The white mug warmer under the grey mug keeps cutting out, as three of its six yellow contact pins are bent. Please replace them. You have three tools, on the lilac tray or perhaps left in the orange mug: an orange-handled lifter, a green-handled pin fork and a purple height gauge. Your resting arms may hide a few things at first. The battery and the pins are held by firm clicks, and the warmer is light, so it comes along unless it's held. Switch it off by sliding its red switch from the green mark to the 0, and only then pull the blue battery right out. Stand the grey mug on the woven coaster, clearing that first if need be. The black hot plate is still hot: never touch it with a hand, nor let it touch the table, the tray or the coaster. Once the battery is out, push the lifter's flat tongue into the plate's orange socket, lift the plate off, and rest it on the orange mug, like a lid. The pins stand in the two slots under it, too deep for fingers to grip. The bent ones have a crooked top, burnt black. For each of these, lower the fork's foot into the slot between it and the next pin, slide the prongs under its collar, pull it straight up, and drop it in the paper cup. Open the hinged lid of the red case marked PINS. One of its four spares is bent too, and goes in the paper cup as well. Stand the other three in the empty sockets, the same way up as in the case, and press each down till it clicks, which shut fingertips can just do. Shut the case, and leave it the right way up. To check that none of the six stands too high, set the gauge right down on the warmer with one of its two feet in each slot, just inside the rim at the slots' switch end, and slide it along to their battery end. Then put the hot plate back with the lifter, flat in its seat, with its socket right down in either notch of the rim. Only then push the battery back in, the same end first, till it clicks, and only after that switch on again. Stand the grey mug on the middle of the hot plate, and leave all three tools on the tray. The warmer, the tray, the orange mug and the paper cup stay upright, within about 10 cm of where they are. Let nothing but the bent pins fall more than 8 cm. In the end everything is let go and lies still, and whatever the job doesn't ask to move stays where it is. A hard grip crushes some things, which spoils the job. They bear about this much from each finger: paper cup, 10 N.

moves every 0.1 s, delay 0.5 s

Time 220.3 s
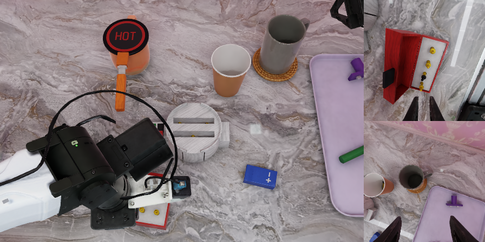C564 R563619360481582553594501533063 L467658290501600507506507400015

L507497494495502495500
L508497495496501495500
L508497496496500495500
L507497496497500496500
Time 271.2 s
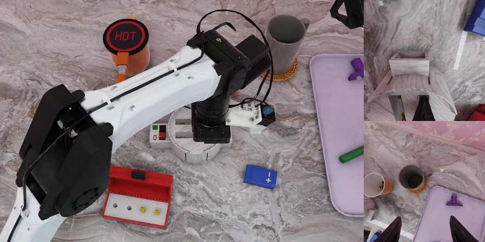C564 R563619360481582553594501533064 L503670326497600496503496400000

L487548488490501510500
L487548488490501510500
L487548488491501510500
L487548488491500510500
L490536491493500507500
L493525494496500505500
L497514497498500503500
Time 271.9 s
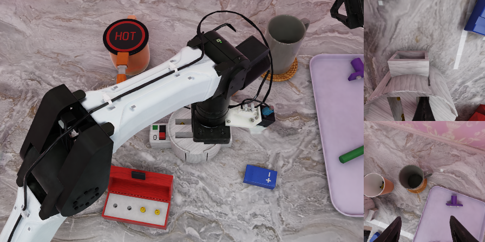C564 R563619360481582553594501533064 L503671326497600496502496400000

L500504499501500500500
L500505499
L499505499
L499505499
L499505499
L499505499
L499505499
L499505499
L499505499
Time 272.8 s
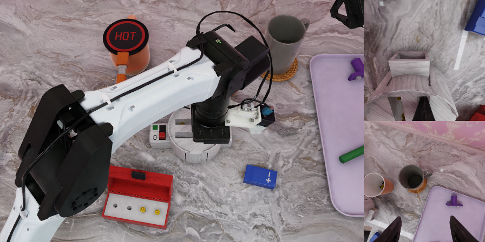C564 R563619360481582553594501533064 L503671326497600497502497400000

L500495499
L500485500
L501475501
L503467501500499500500
L491472488499501501514
L478481474497502503507
L474487470496503503500
L476478471500504499500
L480474472502505496500
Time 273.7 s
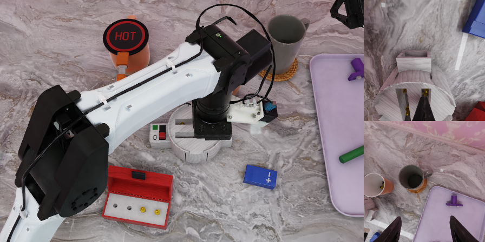C564 R563619360481582553594501533064 L505666327499600498502498400000

L477477468502506495500
L487481477502506495500
L487487477502506495507
L485492474501507495507
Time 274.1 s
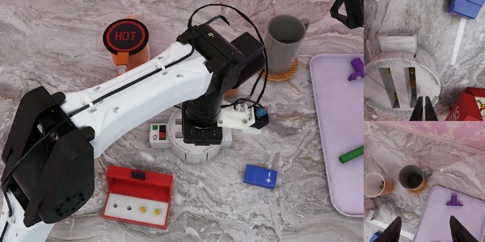C564 R563619360481582553594501533064 L498664321494600494502494400005

L478496466500507496500
L487492474501506495500
L490494476502506494505
L489499477501506495505
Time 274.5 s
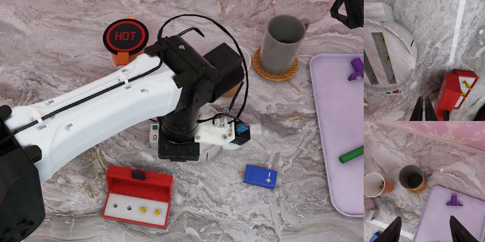C564 R563619360481582553594501533064 L489659313494600494499494400006

L485502474500506496500
L488500477500506495500
L495497484501505495500
L498497487501504495500
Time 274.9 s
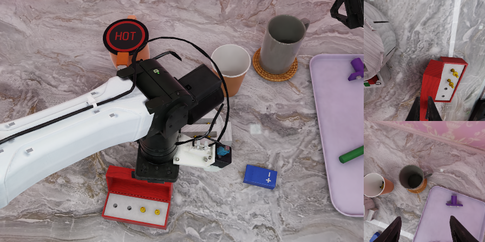C564 R563619360481582553594501533064 L481659304494600494494494400012

L499498488501504495500
L498498488500504496500
L498497488500504496500
L500496490500503496500
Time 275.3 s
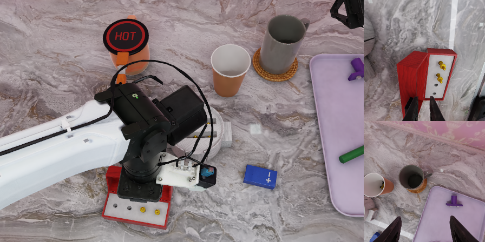C564 R563619360481582553594501533064 L474661297494600494490494401015

L499497489500503496500
L499497490500503496500
L499497490500503496500
L501496492499503496500
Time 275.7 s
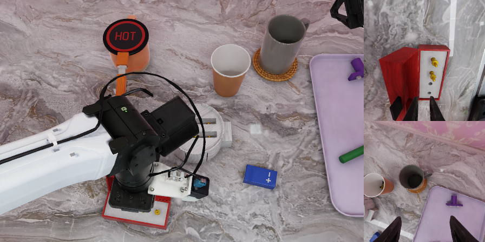C564 R563619360481582553594501533064 L472663294494600495488494401015

L503496494499502496500
L504495495499502497500
L504495496500502497500
L504495496500502497500
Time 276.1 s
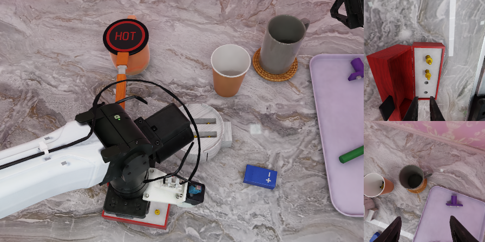C564 R563619360481582553594501533064 L470663292495600495487495401015

L503495496500502497500
L503496496500502497500
L502497497
L501500498
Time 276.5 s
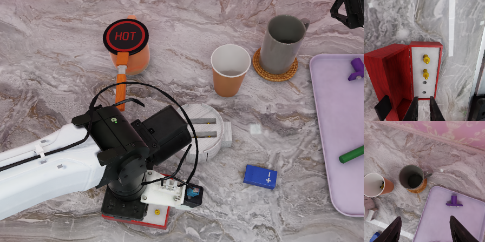C564 R563619360481582553594501533064 L470663291495600495486494401015

hold
hold
hold
hold
hold
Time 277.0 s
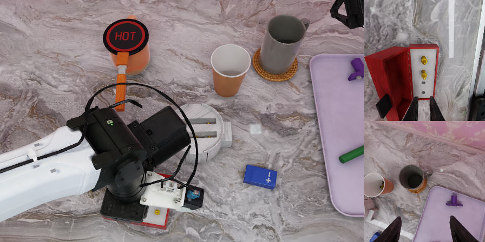C564 R563619360481582553594501533064 L471662290498600495485495401015

L500508500501500501500
L501515500502500501500
L501519500503500501500
L501517502504499501500
L502515505504499501500
L502513506503498501500
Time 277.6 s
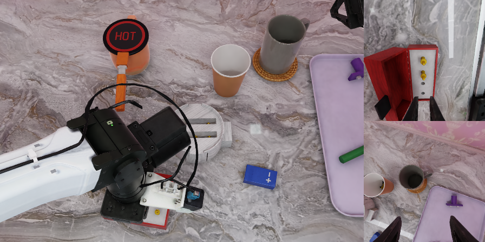C564 R563619360481582553594501533064 L471662290498600495484495401015

L501512506503498501500
L500514505502498502500
L499514504502498503500
L499514504501498503500
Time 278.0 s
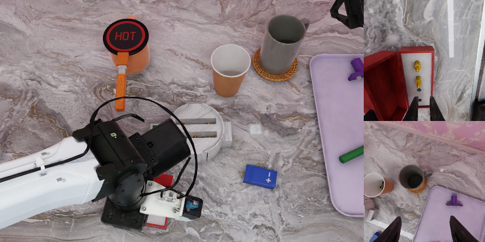C564 R563619360481582553594501533064 L470667288498600495482495402015

L499510503501497503500
L498508503501497502500
L498506503501497502500
L498505503501498503500
